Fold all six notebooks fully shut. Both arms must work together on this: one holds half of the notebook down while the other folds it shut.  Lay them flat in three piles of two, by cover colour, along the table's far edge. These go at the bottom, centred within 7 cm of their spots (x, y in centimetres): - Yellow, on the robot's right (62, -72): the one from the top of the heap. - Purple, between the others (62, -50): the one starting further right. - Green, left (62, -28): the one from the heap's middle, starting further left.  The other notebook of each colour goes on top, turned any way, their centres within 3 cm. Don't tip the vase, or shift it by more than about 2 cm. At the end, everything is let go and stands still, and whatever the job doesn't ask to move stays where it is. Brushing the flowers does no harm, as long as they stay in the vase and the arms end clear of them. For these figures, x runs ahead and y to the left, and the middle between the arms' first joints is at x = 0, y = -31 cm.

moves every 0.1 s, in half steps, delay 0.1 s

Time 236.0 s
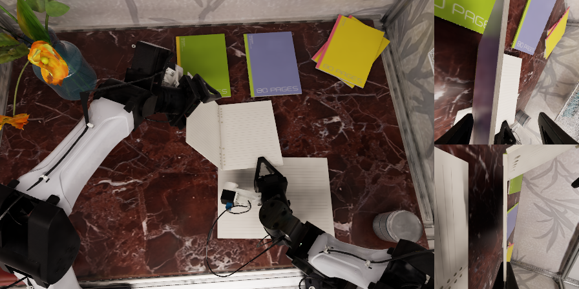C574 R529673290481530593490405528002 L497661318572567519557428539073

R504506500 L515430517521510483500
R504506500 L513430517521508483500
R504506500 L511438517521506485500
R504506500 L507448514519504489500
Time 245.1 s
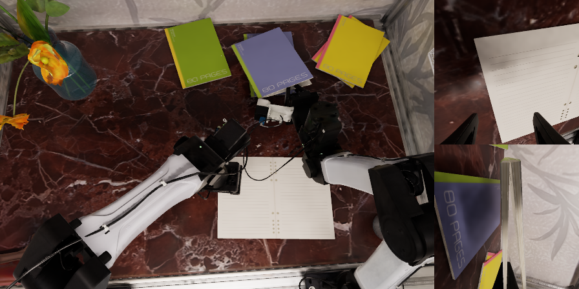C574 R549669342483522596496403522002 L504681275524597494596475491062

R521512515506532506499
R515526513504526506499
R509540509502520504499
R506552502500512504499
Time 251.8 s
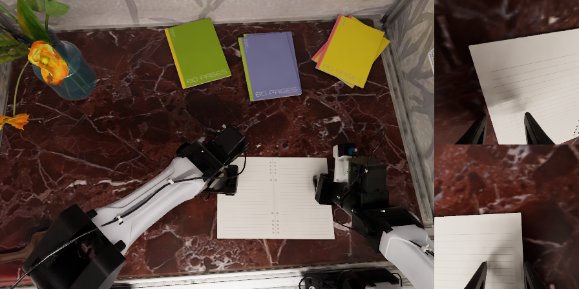C574 R571689280494587548599512492032 L504690275524597495596475491040

R470504492499490518492 L502508494
R468504494499490518495 L508506497496500502500
R464504494499488518500 L514504499494500504500
R464504494499488516500 L520498499494500506500
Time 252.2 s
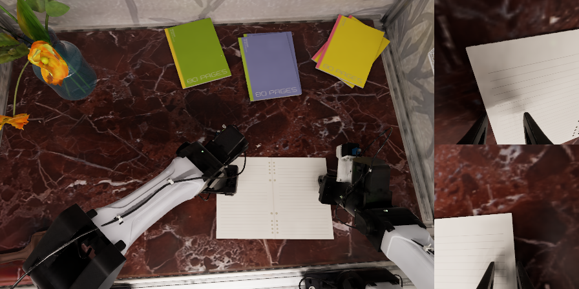C574 R572689280494587548599512490025 L504690275523597494597476491040

R464504492499486516500 L524494500
R464506492497486516505 L526486500
R464506492497486514505 L528476500502502498500
R464506492497488514500 L531458510508502493500
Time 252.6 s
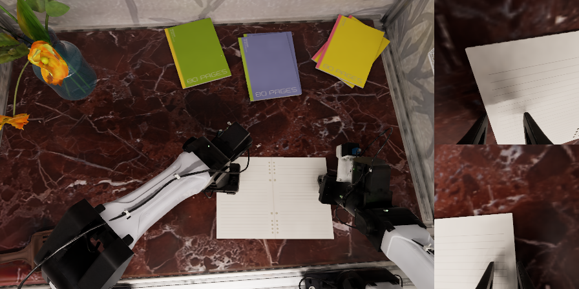C574 R572689280493587549599513491029 L504690275519598491598480492040

R466504492499488514500 L537440522515502487500
R466504492499488514500 L542432535527500482500
R467506490497488514500 L547426547539500478500
R469506490497490514500 L547424547544500475500
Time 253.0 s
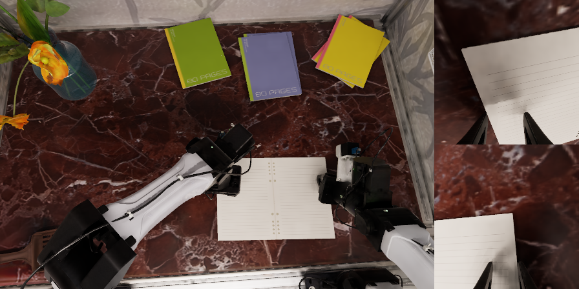C574 R572689280493587549599513491029 L504690274517598492598482491040

R469506490497490514500 L549420545544500473500
R469504490497490514500 L553414549546498469500
R469506488497490514500 L555410552550498467500
R469506488495490514500 L555406550552500465500
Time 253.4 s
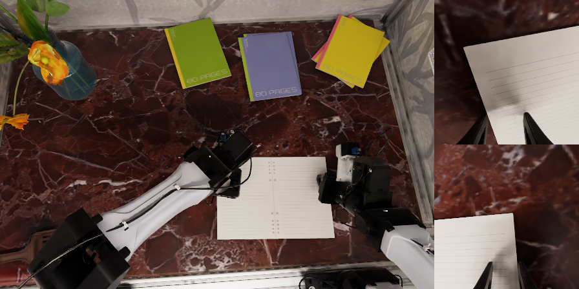C574 R572689280493587549599513491029 L504690275518598502598482488040

R469506488495490514500 L557402548554500465500
R469506488495490514500 L557400546554500463500
R469504488495490514500 L559400546554500463500
R469504488495490514500 L559398544554502463500
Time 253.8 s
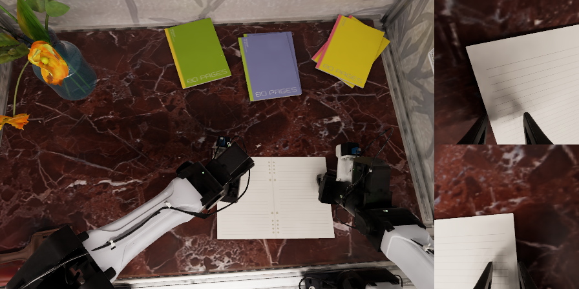C574 R572689280493587549599513491029 L504688275522596515597480484040

R469504488495490514500 L559398542554504463500
R469504488495490514500 L562396540555506461500
R469506488495490514500 L562394540553506459500
R469506488495490514500 L558394538551504461500
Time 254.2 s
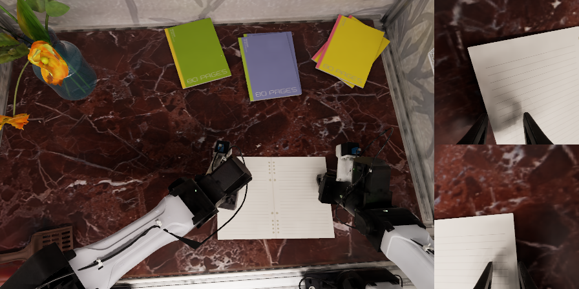C574 R572689280493587549599513491029 L504686275526592528596479480040

R469504488495490514500 L556394536551500461500
R469504488495490514500 L552396535546488463500
R469504488495490514500 L548400533542478463500
R469506488495490512500 L546402535540474462500
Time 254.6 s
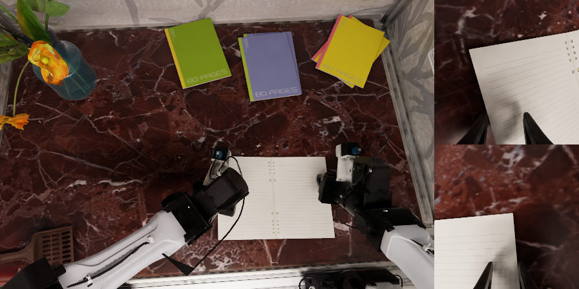C574 R572689280492587550599513491029 L505685274528587540595479479040

R469504488495490514500 L546404533538472462500
R469504488495490514500 L546406529534472462500
R469504488495490512500 L546408527532472462500
R469506488495490512500 L547408525525472459500
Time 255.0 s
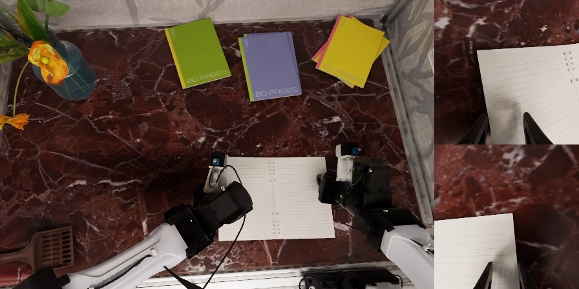C574 R572689280492587550599514491029 L505684274525583551597479488040

R469506488495490512500 L545406523519474455500
R469504488495490512507 L545404525517474453500
R469504488495490512507 L545402525517476453500
R471504486495490510510 L549420519512484461500
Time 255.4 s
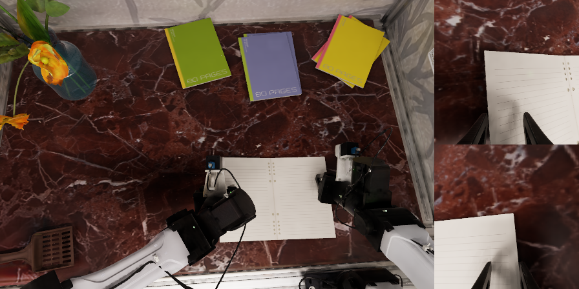C574 R571689281492586550599514493035 L505683274524581554596473499040

R475504486493492510506 L551440513508492466500
R477506485494492508500 L549442515510496469500
R479506485494492508500 L549440517510500471500
R479506485494494508500 L549440515512500473500
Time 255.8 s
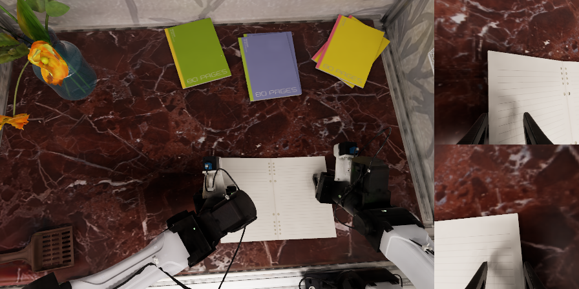C574 R570689281491586550599514493041 L505683274524580555595470503040

R479506485494494508500 L549440515512500473500
R479506485494494508500 L549440515512502473500
R479506485494494508500 L549440515512502473500
R479506485494494508500 L547442517512502475500
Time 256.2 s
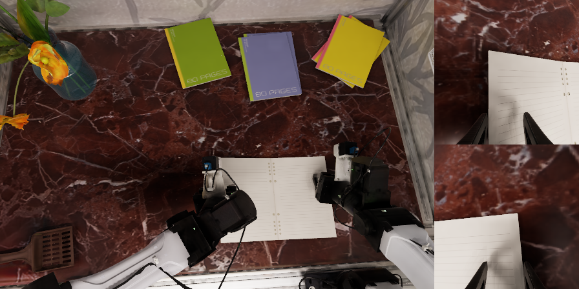C574 R570689281491586550599514493041 L505683274524580555595470503040

R479506485494494508500 L547442515512502475500
R479506485494494508500 L545444515512502475500
R479506485494494508500 L545446515511502477500
R479506485493494510500 L543450515509504479500
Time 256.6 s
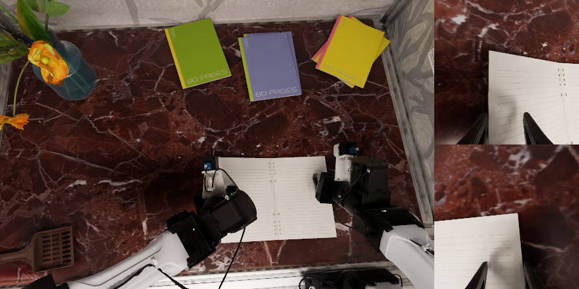C574 R571689281492586550599514493041 L506682274525579556595468504040

R477506485493492510500 L541454515509504479500
R477506485493492510500 L539458512509504481500
R477506485493492510500 L527466510507502486500
R477506485493492510500 L488496507
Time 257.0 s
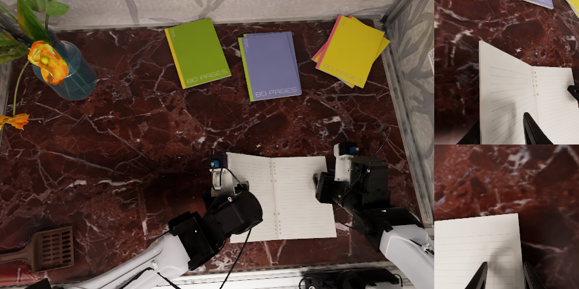C574 R571689281492586550599513493041 L518673275541570558587452496040

R477506485493494510500 L456530505497492518500
R479506485493494510500 L450542501495492522500
R479506485493494510500 L450542501495492522500
R481506485493494510500 L456538499495492522500
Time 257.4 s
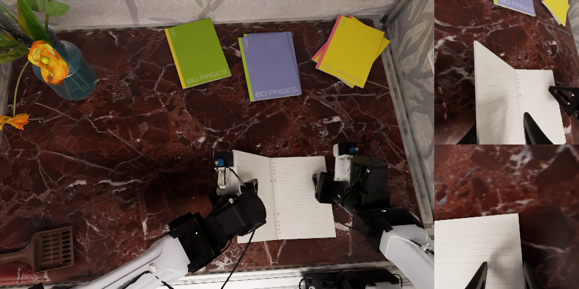C574 R570689281491586550599514494041 L517672276541570558588452497040

R481506485494494508500 L466530496495494518500
R481506485492494507500 L480520497497498512500
R481506485492494507500 L488514497498500506500
R483506485494494508500 L494508500
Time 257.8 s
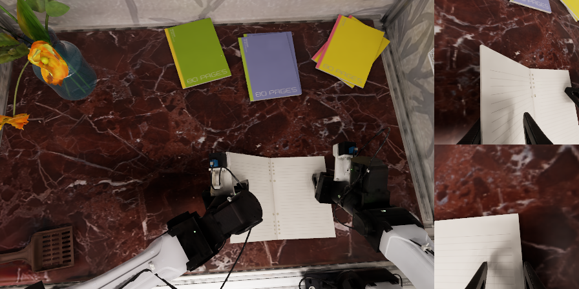C574 R570689281491586550599514494041 L513675275534574558591458500040

R483506485494494508500 L500504500
R483506485494494508500
R483506485492494507500 L504500500
R483506485492494507500 L504500500
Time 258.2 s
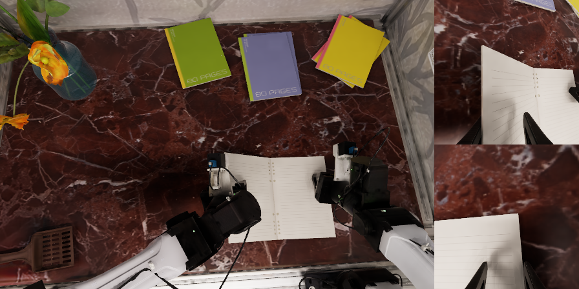C574 R570689281491586550599514494041 L512676275534574558591459500040

R483506485492496507500 L504500500
R483504485494496508500 L504500500
R483504487494494508500 L504500500
R483506485494494508500
R483506485494494508500
R483506485494494508500
R483506485492496507505 L501472510499484478500
R483506485492494507505 L497444520501468456500
R483506483492496505500 L511432517498472442500
R487506485494496506500 L525424510496482434500
R487506485494496506500 L546428499492506431500
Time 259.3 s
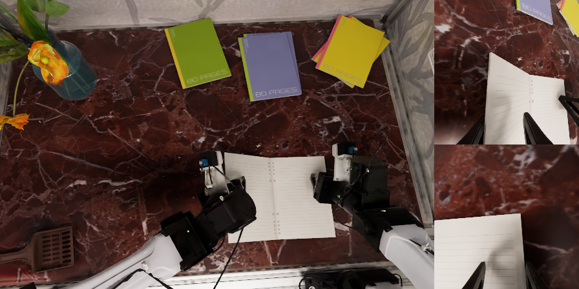C574 R569688281490586550599515495045 L512672277539569561582444510040

R487506485494496506500 L555438487488528431500
R487504485494496504510 L539474482483544445484
R487502487494496502510 L525500478483556455484
R491502487494498500516 L509510481486550475477
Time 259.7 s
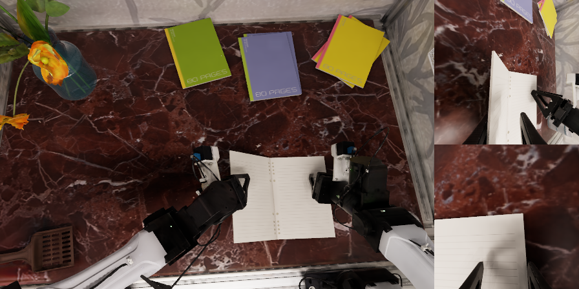C574 R568688281488586550599516497055 L515671277562561549567426508025

R497502488494500500511 L501516482487540491485
R501480488494502498520 L509510479488530497482
R505456488494504494515 L511506479488522499489
R509460491495506492508 L513500481490516499500
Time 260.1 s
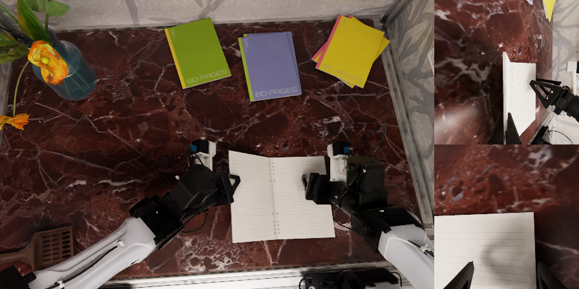C574 R566688278486588545599516499079 L514673277570560537564424502002

R512462505502506492500 L507508482490512501500
R512462529512508495500 L507508482490510501500
R512460537518506495500 L507508480490508501498
R511460541520506495500 L507508480490508501498
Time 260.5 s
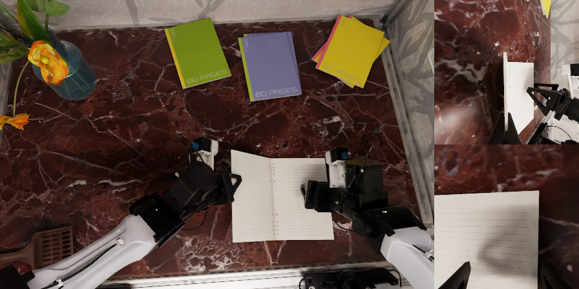C574 R566688273487591538599515498079 L514673277571561536565424501002

R511460543520506495500 L505510482490506501498
R509460545520506497500 L503510486492504501498
R505466540518504497500 L501510488494502502498
R502478528514502499500 L497510492
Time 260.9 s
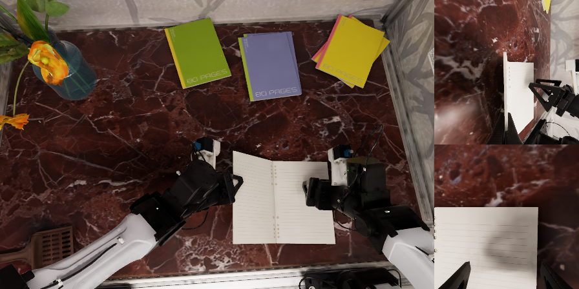C574 R567684276489590543599514497079 L515672276572561533564424501002

R501490516508502501500 L497510492
R499494510 L496510494
R500496506 L496510494
R500498504 L496510494
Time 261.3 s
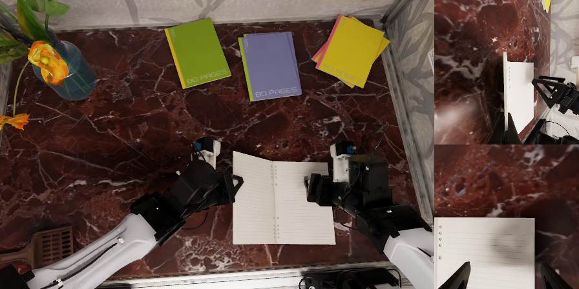C574 R567683278489588546599514497079 L515672276572561533564424501002

L496510494
L496510494
L496510494
L496508494
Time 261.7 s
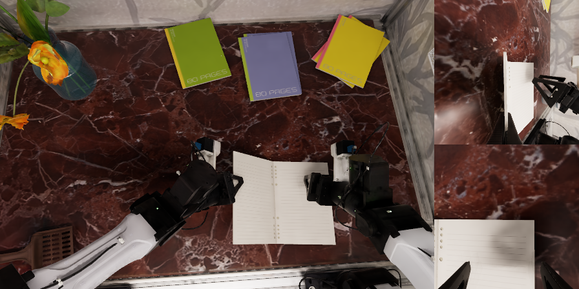C574 R567683279489588546599514497079 L515672276572561533564423502002

L496508496
L498508496
L496508496
L498506496
L498506496
L498506496
L498506496
L498506496
L498506496
L498506496
R506486492505478488500 L486490493494504502498
R511470485509456479500 L476474493492506501498
R511456479520442463496 L454468501484504501498
R506452474527436452500 L435464516480502501498
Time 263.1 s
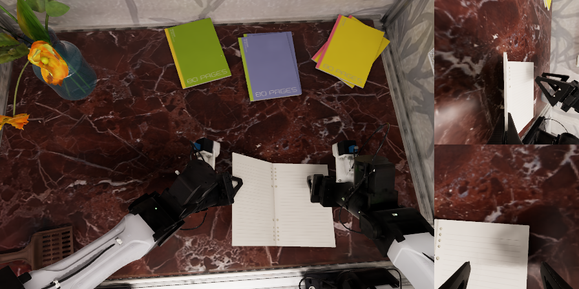C574 R569678279490585551599506509078 L513672274573563528564424504002

R494450470538436436493 L411464545478496501498
R486452467543440425495 L396464566480490501498
R462454464553444415492 L380472585480484503498
R450450471562450410494 L372480596482480505498
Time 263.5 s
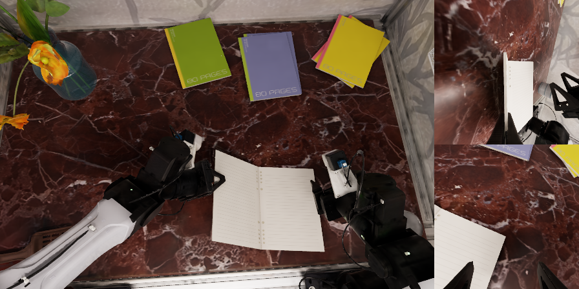C574 R563665276491569572587471539069 L500670278574566516563425520002

R424462471566448408492 L373482606488478505498
R409466476570452408495 L377484610494478506498
R399478484570454412493 L387486609501478508498
R394484489567456420495 L393488611509478511498
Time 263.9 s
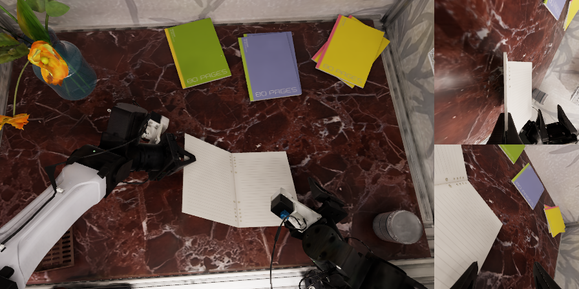C574 R542660268482549585544427552060 L483669290574566512557428538002

R409494506562462434494 L412494599515480513498
R419502515558466444500 L426500594519478515498
R458536523535476450500 L441498576517478515498
R490564525519486451500 L452496565515478515498
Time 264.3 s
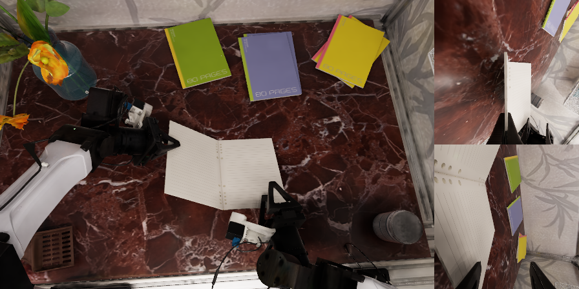C574 R528662271479532592508406534055 L477669297575565515556426537002

R507556514508492466500 L456494555511478515498
R514546505502494476500 L459494550507478514498
R516536495497494482500 L461494546505478512498
R518536493495496482500 L461494544503478512498
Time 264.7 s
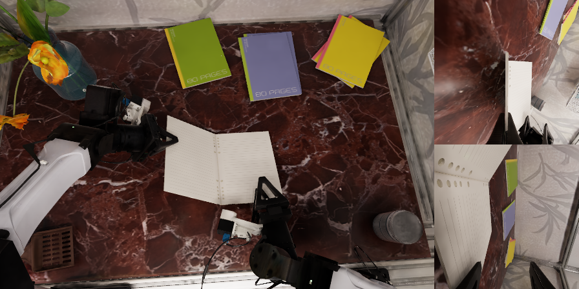C574 R527664273479528594501404529054 L476669299574565517557426535002

R519538491493496484500 L463496542505478512498
R519540489493496482500 L465496540505480510498
R519542489493496482500 L468496538507482510498
R519540489493498482500 L470498534507484510498
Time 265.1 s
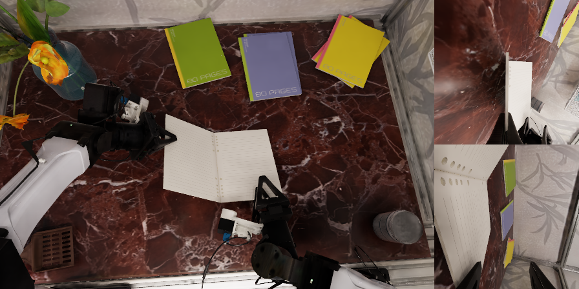C574 R527664273479527594500404528054 L474669301572566519557427538002

R517532491493498484500 L478498525505488508498
R515530491493498486500 L485500517504492506498
R515530491493498486500 L487498515504492506498
R515530491493498486500 L489500515504492506498
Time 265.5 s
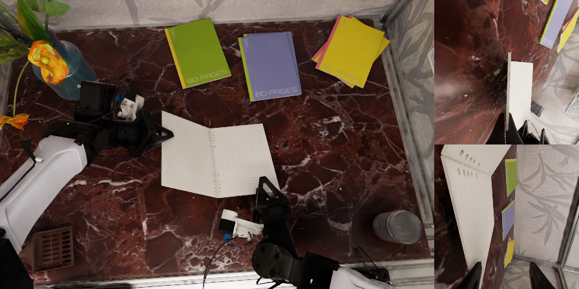C574 R527665273479527594500404528054 L473669302571567521557428539003

R515530491493498486500 L489500513504494504498
R515530491493498486500 L491500511504494504498
R514528493493498486500 L492500507504496504498
R512524493495500488500 L496500504
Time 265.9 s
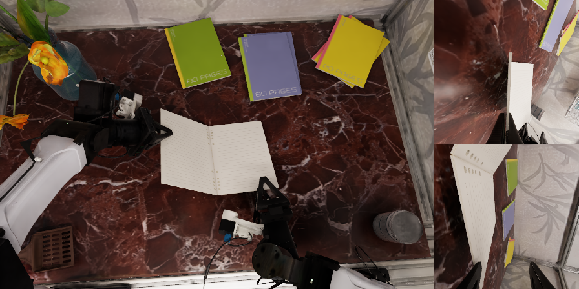C574 R528667273479530593496405530054 L471669304569568524556428542002

R506512496497500492500 L502502494502504502498
R484472507505502512500 L524506475506518502498
R475458512509504521500 L528508472506522502498
R475458512509504523500 L526508474506522502498
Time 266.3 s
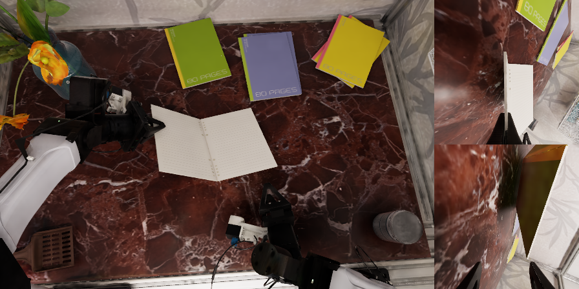C574 R532673271482537591484408535054 L468668307566569529553429546002

R477462511509502521500 L522508473504520500498
R488472507507502514500 L520508475502520498498
R494482504505502508500 L519508477500516496498
R498490504 L519506477496514496498
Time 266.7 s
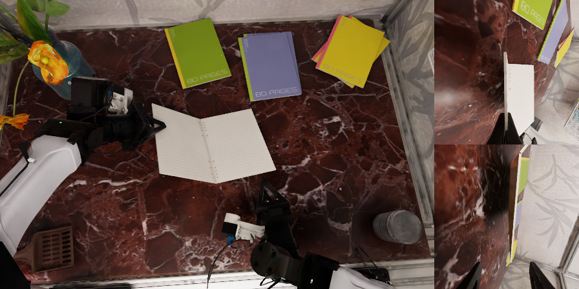C574 R529669272480533592492406532054 L468668307565570530557429541002

R500496502 L517506479494510494498
R502498502 L515506479492508494498
L513506481490506493498
L511506481490504493498
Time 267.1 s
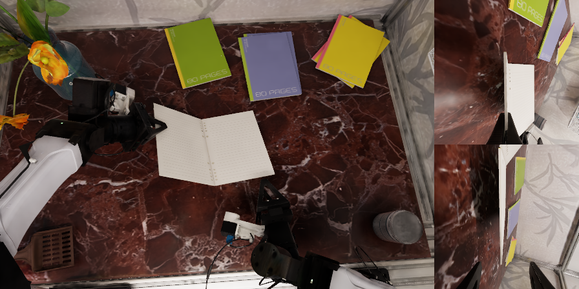C574 R529668272480532593493405531054 L469668307566569530559428538002

L511506483490504493498
L507506484490502495498
L505504490492502496498
L502504494494500498498
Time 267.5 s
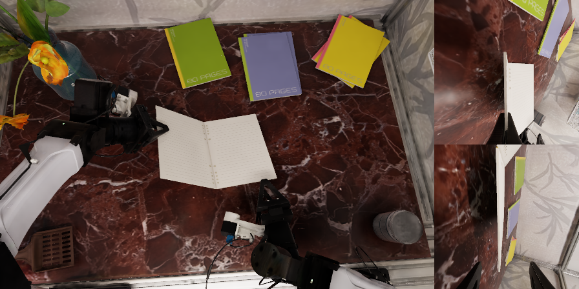C574 R529668272480532593493405531054 L470668305568569526558428538002

L500504498
L498504502
L498504502
L496504504
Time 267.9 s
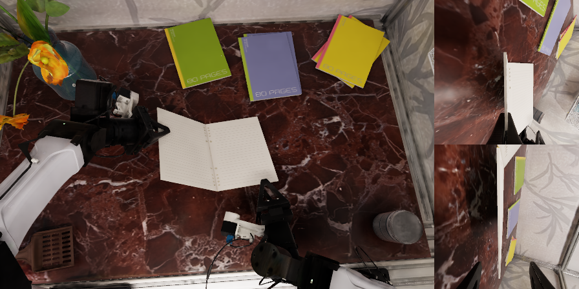C574 R529668272480532593493405531054 L471668304569568525557428539002

L496504504
L496504504
L496502504
L496502504
R484496507502498504500 L496502504
R465490514503494510500 L496502504
R462494528503494510488 L498502502
R465496540503494512488 L498502502
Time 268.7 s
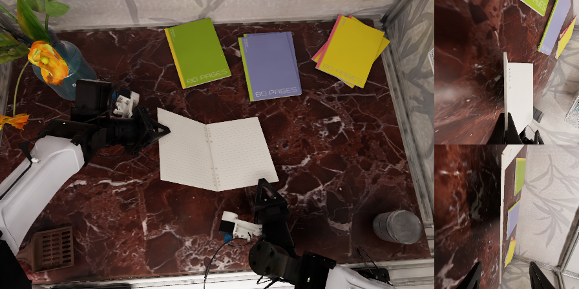C574 R527669274480531593493405530049 L471668304569568525557428539002

R480504539501496508475 L496502502
R486508531500496506481 L498502502
R487504519500496504474 L496502502
R489500513500498504484 L498502502
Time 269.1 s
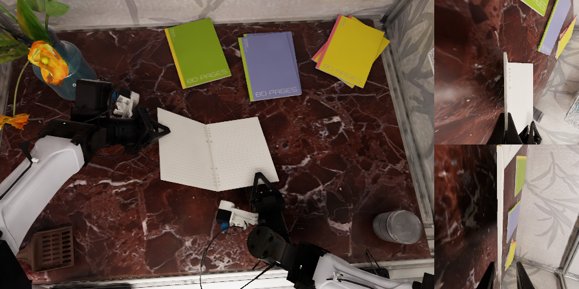C574 R527671279481532593492405531016 L471668304569568525557428539002

R490500505500498504485 L498504500498498502498
R492500501500498506493 L498504498496498504498
R494498502500498506500 L504506494490494505514
R494498502 L509508489484490507513
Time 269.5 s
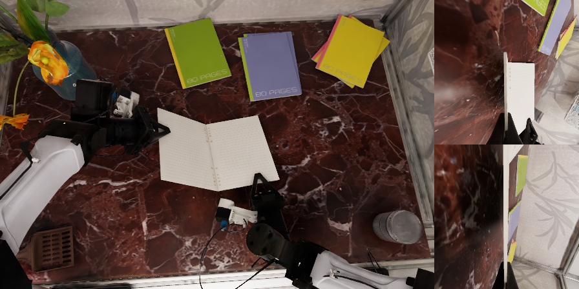C574 R526672280482532593492405531002 L471670304567570524558430542004

R494498502500498506500 L528482502488490503527
R492498501500498506499 L546430535506490496517
R492498501500498506499 L577398557519492491527
R492498501500498506499 L593368588533490486519
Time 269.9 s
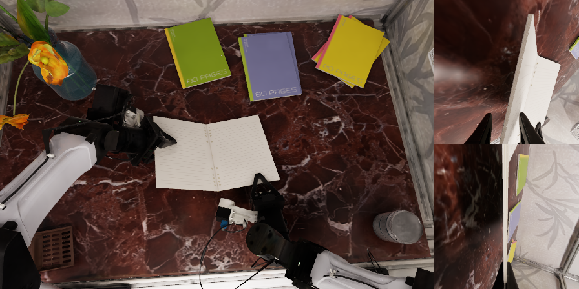C574 R527672280482532593492405531002 L475674297561579511560445558040

R492496501500498506499 L610358601543490483526
R494496500 L620360606547488479517
R494496500 L622374602553484479515
R496496500 L624382602559478480506
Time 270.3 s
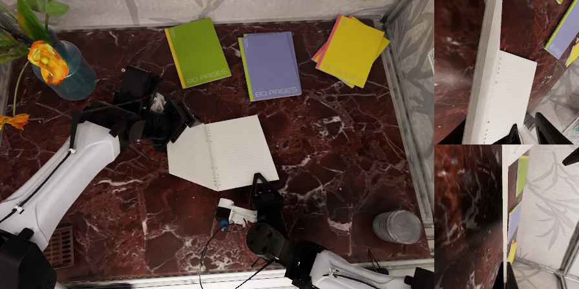C574 R526672280482532593492405531002 L490664306560578521558441556068

R494496500 L625410580561476482500
R492494499500498506499 L628426566561474482500
R484494499499494510499 L636444543559478482500
R474490496499490514499 L641462519553484479500
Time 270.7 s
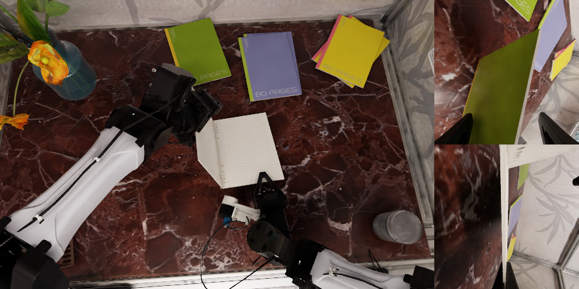C574 R531673281489532594488406531002 L500661313549576542553435555075

R464488496499488518499 L633490488539496482507
R500500500500500500498 L500500500500500500500
R500500500500500500499 L500500500500500500500
L514492501502508496500
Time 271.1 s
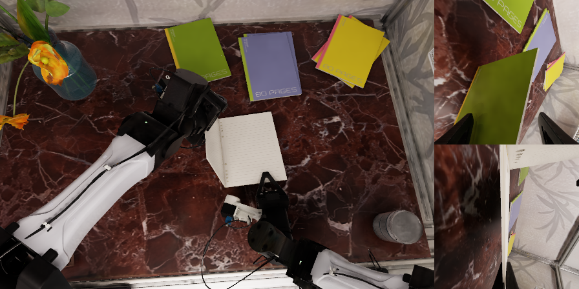C574 R531673281489531594488405530002 L495662313542579545550439561072

L540480507512512493500
L540480505510512493514
L538480504511512491500
L534478506511510491494
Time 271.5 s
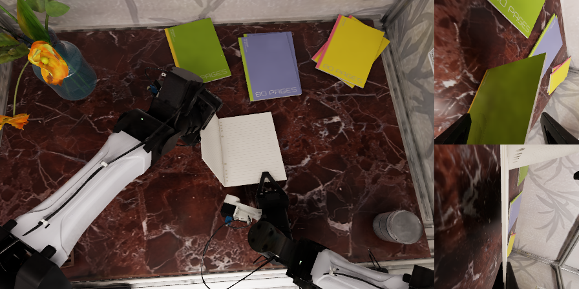C574 R531673281489531594489405530002 L497662313542579545551439561086

L532476508511510491486
L530480504510510493491
L526486500508510495500
L524488500506510494500
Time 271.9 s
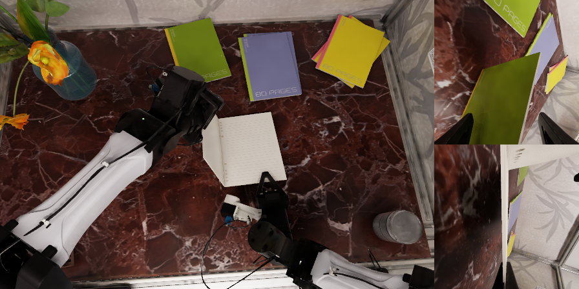C574 R531673281489531594489405530002 L498661314543577547550437559073

L524488500506510494500
L522488499506510494500
L518478503506510494500
L512470505506510494500
L508462506506510494500
L503452510508510495500
L499444514508510493500
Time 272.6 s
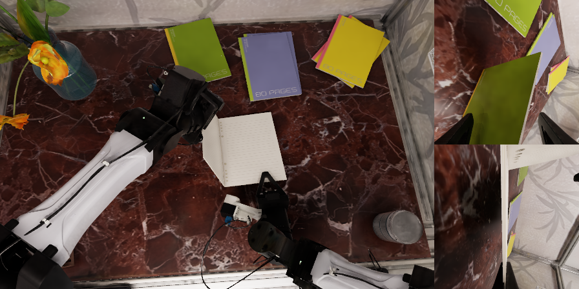C574 R531673281489531594489405530002 L497661314542579545551439560073

L499436518511508491500
L505434520515508489500
R506504498 L510434525519508487500
R508504499 L516432525521510483500
